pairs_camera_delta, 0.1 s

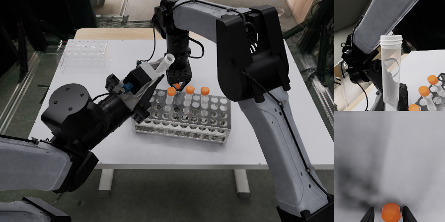R 32 -78 720, 3 62 79, -11 -78 62, 36. L -22 -72 482, 68 -63 37, 67 74 3, 14. Camera 549, 0 -59 -81

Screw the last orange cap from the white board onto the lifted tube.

R: position x=-4 y=-6 z=+4 rotation rx=+1.5 ry=-0.5 rz=+1.0 grip=-8 | L: position x=+0 y=+0 z=+0 rotation rx=-0.1 ry=+0.0 rz=+0.0 grip=-14
